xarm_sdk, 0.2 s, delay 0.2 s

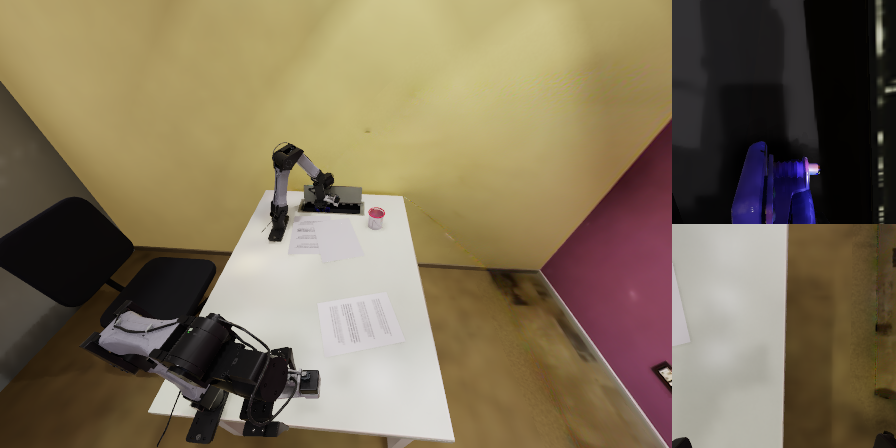R 275 -431 306, 44 1 -90, 3 -100 0, 92. L 219 607 -19, 16 -1 -99, -15 -99 -1, 33. Camera 384 -560 898, -6 75 -66, 100 8 0
right.set_servo_cartesian([274.8, -430.6, 306.5, -179.9, -26.0, 1.8])
right.set_gripper_position(850)
left.set_servo_cartesian([218.8, 607.4, -18.8, -179.5, -8.9, -8.5])
left.set_gripper_position(307)

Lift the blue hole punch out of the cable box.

right.set_servo_cartesian([274.7, -430.6, 306.6, -179.9, -26.0, 1.8])
left.set_servo_cartesian([216.1, 603.8, 35.7, -180.8, -8.5, -8.0])
left.set_gripper_position(138)
